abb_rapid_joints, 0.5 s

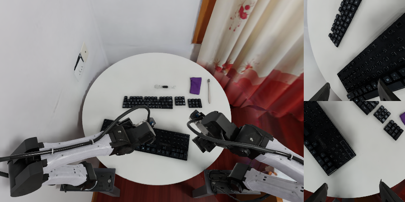R joints 52 53 48 -57 11 4, 162 -155 169, 44 26 -86, 67 -73 13, 73. L joints -62 73 44 -44 -37 2, 206 139 118, 65 6 -76, -63 -50 -59, 68. Camera -105 40 871, 51 1 -86, 1 -100 0
T_ROB_R: MoveAbsJ [51.9,52.5,48.1,-57.2,11.3,4.4], vmax, fine, tool0;
T_ROB_R: g_MoveTo 72.9;
T_ROB_L: MoveAbsJ [-62.4,72.7,43.7,-43.7,-37.2,2.0], vmax, fine, tool0;
T_ROB_L: g_MoveTo 68.3;

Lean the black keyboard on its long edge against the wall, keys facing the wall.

T_ROB_R: MoveAbsJ [63.2,58.5,41.5,-44.6,14.2,3.2], vmax, fine, tool0;
T_ROB_R: g_MoveTo 68.2;
T_ROB_L: MoveAbsJ [-77.2,70.9,32.2,-32.2,-48.8,4.7], vmax, fine, tool0;
T_ROB_L: g_MoveTo 59.9;
